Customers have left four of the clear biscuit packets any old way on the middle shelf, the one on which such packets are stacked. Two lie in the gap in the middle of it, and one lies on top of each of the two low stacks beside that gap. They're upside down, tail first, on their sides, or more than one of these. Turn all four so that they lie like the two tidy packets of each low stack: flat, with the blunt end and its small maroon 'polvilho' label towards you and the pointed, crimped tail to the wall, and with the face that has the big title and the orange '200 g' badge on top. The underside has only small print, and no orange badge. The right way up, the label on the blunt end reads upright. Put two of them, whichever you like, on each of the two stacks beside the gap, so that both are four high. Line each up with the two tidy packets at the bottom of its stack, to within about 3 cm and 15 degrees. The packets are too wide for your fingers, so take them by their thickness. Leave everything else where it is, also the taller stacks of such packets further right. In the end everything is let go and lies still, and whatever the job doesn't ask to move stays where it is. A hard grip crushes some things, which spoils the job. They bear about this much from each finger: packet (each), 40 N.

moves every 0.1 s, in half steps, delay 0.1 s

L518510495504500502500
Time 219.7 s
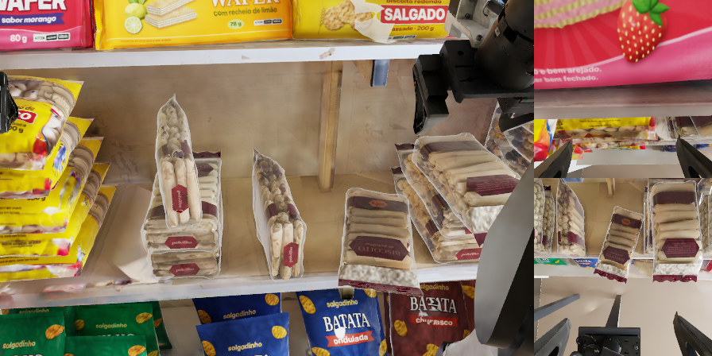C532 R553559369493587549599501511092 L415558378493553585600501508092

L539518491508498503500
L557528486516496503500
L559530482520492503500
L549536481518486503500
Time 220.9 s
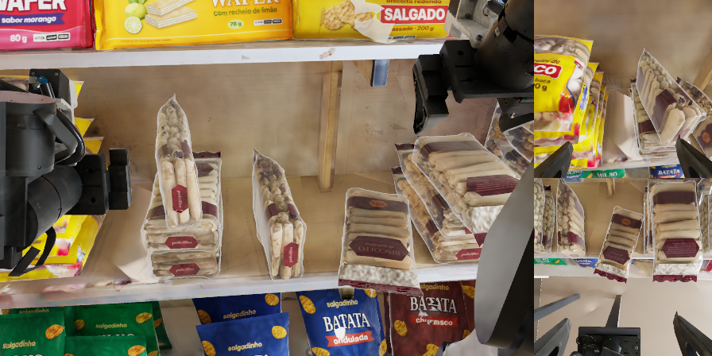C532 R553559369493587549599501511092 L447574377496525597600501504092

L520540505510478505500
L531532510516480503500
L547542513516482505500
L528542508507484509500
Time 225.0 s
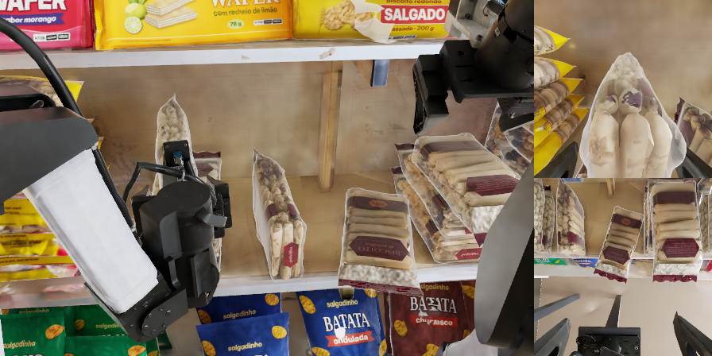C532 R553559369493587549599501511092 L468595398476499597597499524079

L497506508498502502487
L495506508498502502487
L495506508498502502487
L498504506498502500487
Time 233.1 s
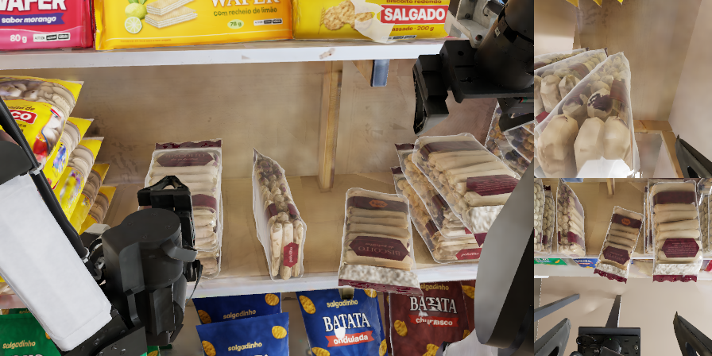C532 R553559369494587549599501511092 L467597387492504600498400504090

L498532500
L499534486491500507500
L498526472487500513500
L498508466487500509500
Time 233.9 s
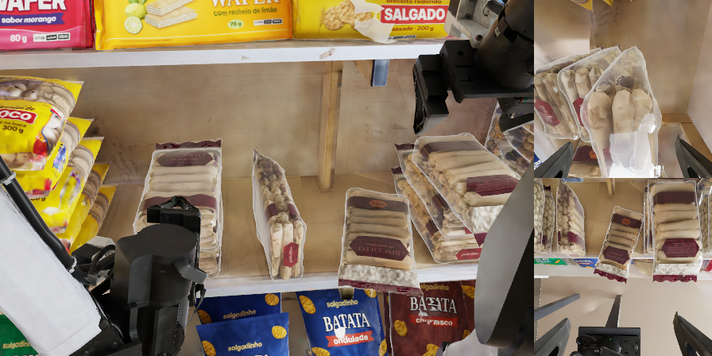C532 R553559369494587549599501511092 L469603381494513599511401514090

L492494469494496498500
L494490472496496496500
L496490474496496496500
L495486478496496494500
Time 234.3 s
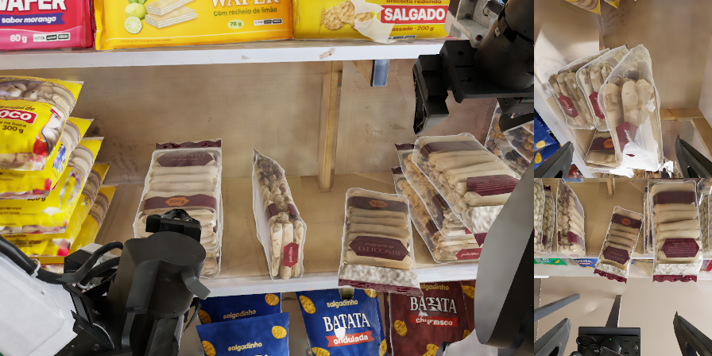C532 R553559369494587549599501511092 L469604375494519598518404520090

L499482480497494492500
L503476490498504532494
L506472500499514574494
L504476504496522616487
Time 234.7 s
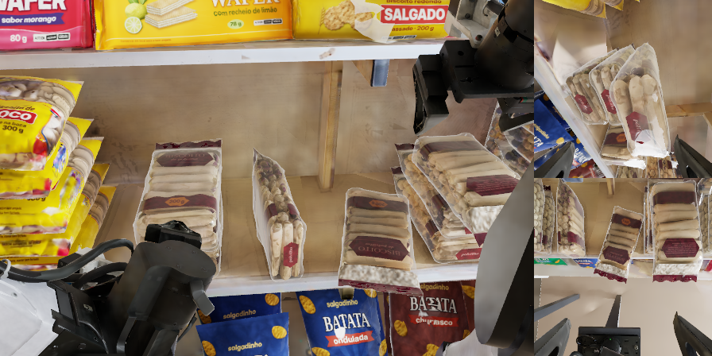C532 R553559369494587549599501511092 L468605371493523597530408524087

L504480504495528640488
L504482504494530652492
L504484504492532658500
L503486520494524618500
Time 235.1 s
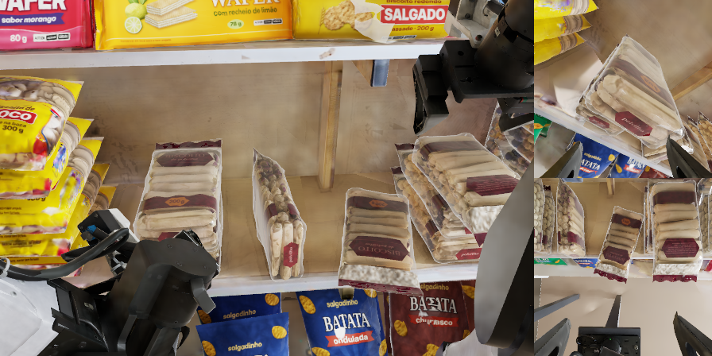C532 R553559369494587549599501511092 L468604371492522597583447518074

L502486536497514576500
L501488552499510546500
L500492560496508532500
L507494545497508522500
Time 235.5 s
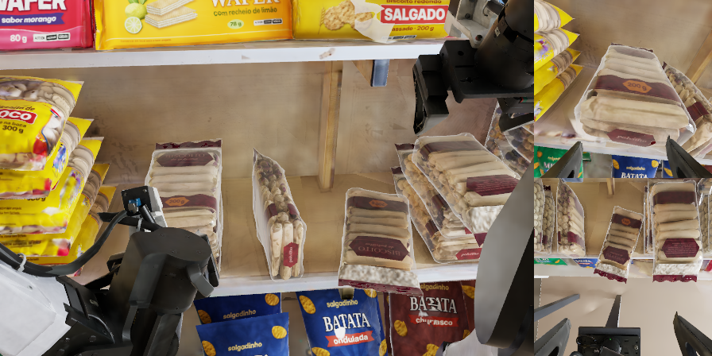C532 R553559369494587549599501511092 L468603376490519598598484513073

L511492543497508516500
L509490543499508512500
L507490547499506508500
L508490537500506506500
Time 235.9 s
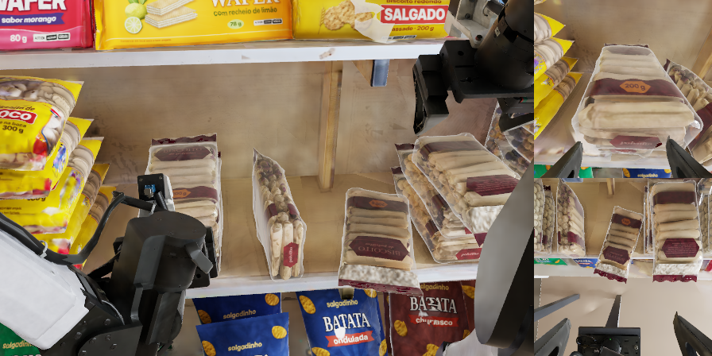C532 R553559369494587549599501511092 L467603382490520598599494511073

L508490531500506504500
L508488531
L508488531500504500500
L508488531
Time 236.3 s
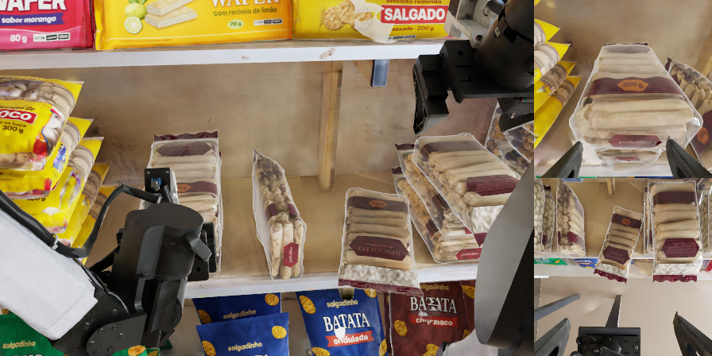C532 R553559369494587549599501511092 L467604385491520597600499509073

L506486530502504500500
L506486532
L506488526
L507488518
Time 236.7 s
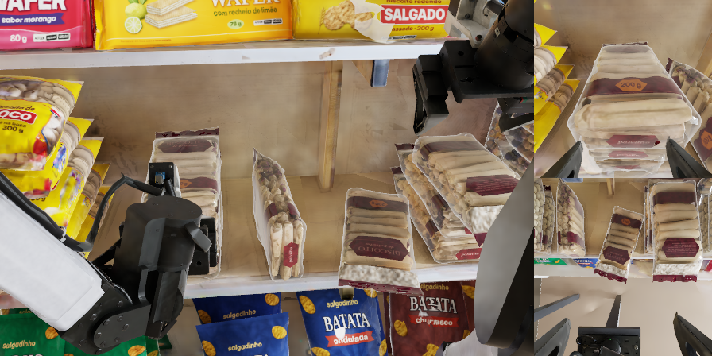C532 R553559369494587549599501511092 L467604388491520597600501509073

L505488514
L505486514
L505488514
L505486514
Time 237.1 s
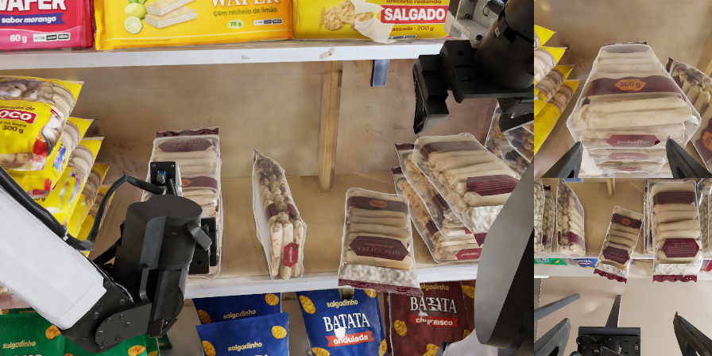C532 R553559369494587549599501511092 L467604389491520598600502509073

L505490510
L504492506
L502496504
hold
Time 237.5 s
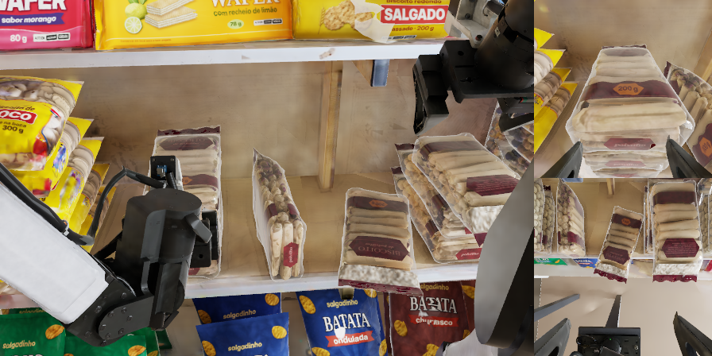C532 R553559369494587549599501511092 L468602390492520598600500508073

hold
hold
hold
R497488508507506509500 L502498476500498500518
R495474516513514515500 L503494454500498500518
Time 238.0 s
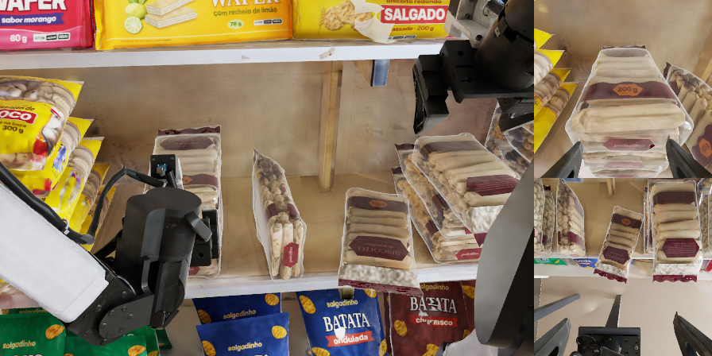C532 R553559369493587549599501511092 L468602390492520598600500508077

R491460521520520523500 L522498447497506488510
R488450523524524528500 L533500450496510474500
R489442521528524532500 L549516463490516465500
R487440519528524534500 L564518472489520459500
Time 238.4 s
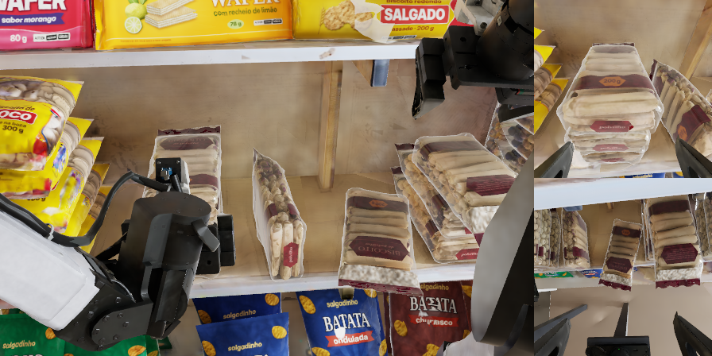C532 R552555372491582556600508503092 L473601385499522597600494502090

R487436515530524534500 L582516479485524455500
R485434515530522534500 L595516484483528455500
R487448507522516526500 L573512487486522467500
R488464503515508517500 L575512483484522467500
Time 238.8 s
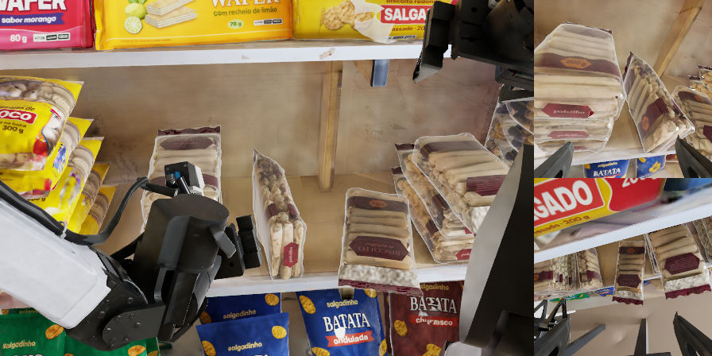C532 R552549375488573567597522493092 L484603383514527595596474493090

R490476501509504511500 L583508481484524465500
R494478502508502507500 L571508483486520471500
R494480500508502505500 L576508479484522469500
R494480500508500505500 L584504478482524465500
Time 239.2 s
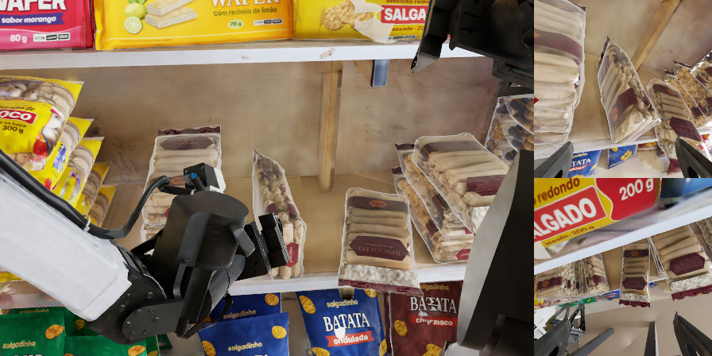C532 R551547376487571569596527491092 L494604382527530592590459487090

R496484500506500502500 L573502481486520471500
R498488500 L578502479484522469500
R498494500 L586502480480524467500
L571502481484520473500
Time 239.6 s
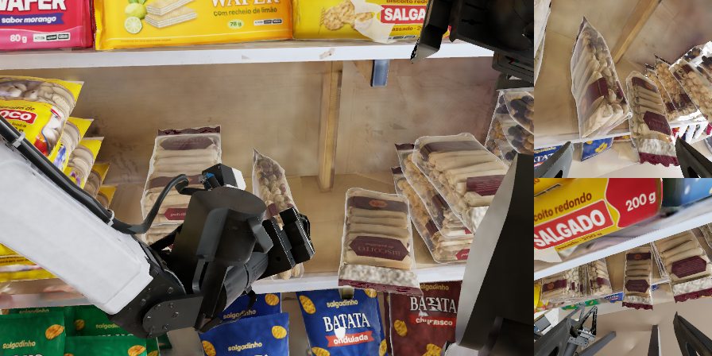C532 R551545376486569571595529491092 L505604382540530587581444482090

L577500485482522471500
L585498490480524467500
L569500491484522473500
L571500495482524471500
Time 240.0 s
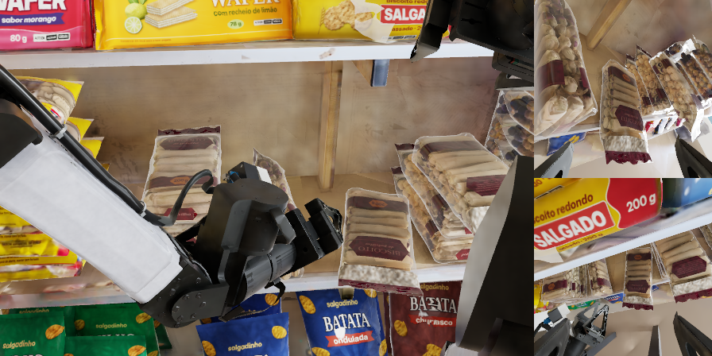C532 R551545376486569571595529491092 L517603382553529580569431479090

L578500499478526468500
L562500502482520475500
L562500506480520473500
L569496513478522468500
